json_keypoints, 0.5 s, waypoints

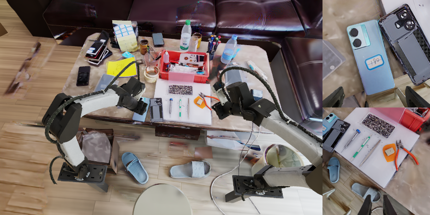R 289 -187 207, 53 36 -77, 57 -82 0, 17. L 335 183 82, 35 -18 -92, -39 -92 3, 84. Camera -198 31 944, 53 3 -85, 7 -100 1
{"right": {"points": [225.6, -230.4, 299.6, 278.2, -171.6, 207.3, 299.3, -202.3, 207.2]}, "left": {"points": [293.2, 205.0, 192.1, 315.1, 135.6, 83.4, 355.5, 231.3, 80.1]}}

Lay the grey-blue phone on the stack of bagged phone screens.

{"right": {"points": [225.7, -230.3, 299.7, 278.4, -171.9, 207.3, 299.1, -202.0, 207.3]}, "left": {"points": [289.0, 183.6, 189.1, 331.7, 124.6, 80.4, 345.9, 228.2, 80.0]}}
